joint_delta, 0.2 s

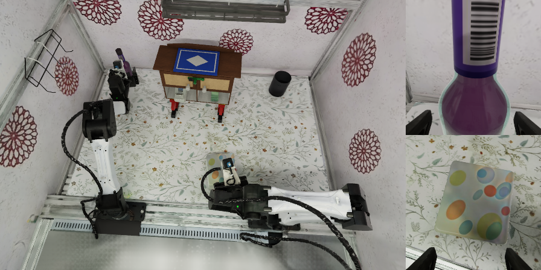R joints 87 62 47 -63 33 66, 102 -108 137, 58 17 -79, 30 -95 1, 70. L joints 9 145 90 50 1 1, 659 399 94, 99 12 -7, 12 -99 0, 83. Camera -122 -21 935, 46 1 -89, 5 -100 1

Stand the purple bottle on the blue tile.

R547587479504469692501 L500500500500500500501
